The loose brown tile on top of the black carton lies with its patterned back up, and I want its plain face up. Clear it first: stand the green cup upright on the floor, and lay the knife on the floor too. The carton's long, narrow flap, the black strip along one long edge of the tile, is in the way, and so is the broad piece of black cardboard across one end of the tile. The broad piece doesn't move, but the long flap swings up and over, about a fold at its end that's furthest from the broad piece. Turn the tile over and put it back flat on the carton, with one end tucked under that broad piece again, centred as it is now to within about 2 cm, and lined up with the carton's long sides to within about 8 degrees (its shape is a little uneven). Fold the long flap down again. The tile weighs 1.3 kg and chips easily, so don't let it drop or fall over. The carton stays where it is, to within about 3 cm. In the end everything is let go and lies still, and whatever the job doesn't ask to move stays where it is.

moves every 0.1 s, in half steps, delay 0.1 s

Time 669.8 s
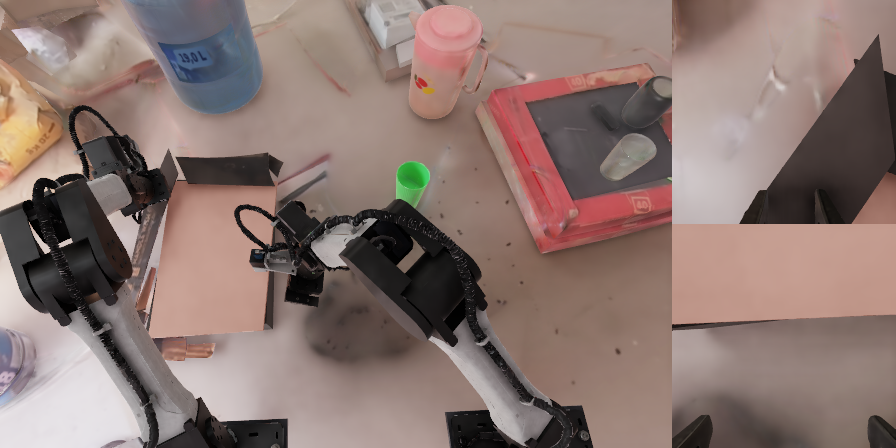C566 R470710310459591495505508600094 L387701361479585549593502536028

R514406521514512519500 L518566494489506494500
R511396525516514522500 L521560488489506494500
R510388529515518526500 L522550484489504494500
R513396527513518523500 L519544486491504494500
R515384526515520526500 L522504482491502494500
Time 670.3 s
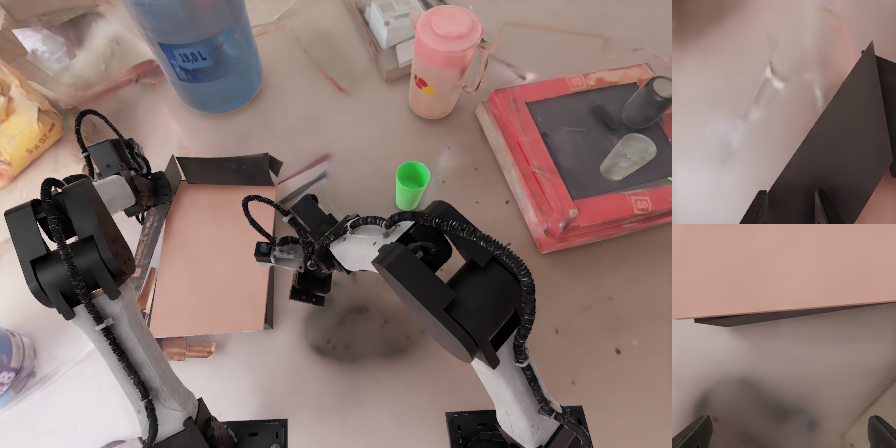C566 R474697308453588499510507599094 L387704362480585548594502534028

R518376522515522528500 L523468476491502494500
R525366516514522530500 L525428469491504494500
R524356520516524530500 L526388467495504497500
R513390525515520526500 L527378461497508497500
R507430524513514517500 L531396451495510497500
